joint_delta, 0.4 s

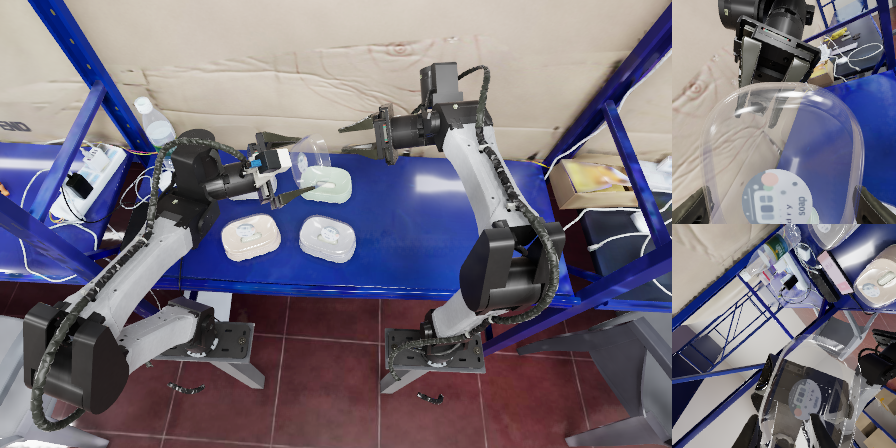R joints 10 89 84 -49 -67 74, 315 -40 302, 7 95 -31, -61 -21 -76, 33. L joints -16 58 39 9 51 36, 264 40 285, 39 -91 -11, -83 -30 -47, 88. Camera -164 -28 848, 48 0 -88, 4 -100 2

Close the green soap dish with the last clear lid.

R474480519432530411528 L506662676179460712489
